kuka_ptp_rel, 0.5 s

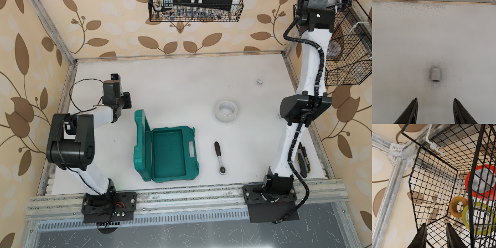R joints -9 129 158 -57 24 66, 553 -466 399, 74 -52 -42, -62 -27 -74, 23. L joints -6 99 49 8 -6 -6, 443 279 80, 75 3 -66, 4 -100 0, 44. Camera -175 31 917, 49 -3 -87, -6 -100 0

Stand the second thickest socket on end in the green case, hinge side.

R: PTP_REL {A1 1.55, A2 -6.41, A3 -11.00, A4 11.86, A5 2.84, A6 -2.63}
R: GRIP(22.0)
L: PTP_REL {A1 0.44, A2 11.60, A3 -2.06, A4 22.90, A5 0.76, A6 2.09}
L: GRIP(39.5)
